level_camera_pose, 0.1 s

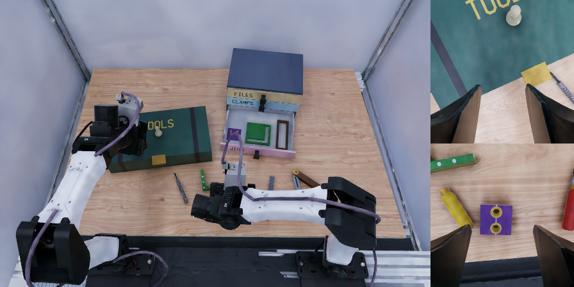R 43 899 328, 10 77 63, 100 -6 -8, 72. L -252 813 500, 20 72 67, 96 0 -28, 51. Camera 974, -1 85 52, 100 1 0
R511725332510577563600494492072 L437703375520572567596500472051

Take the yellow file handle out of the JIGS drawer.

R509729333508575566599499489073 L437703375520572567596500472052
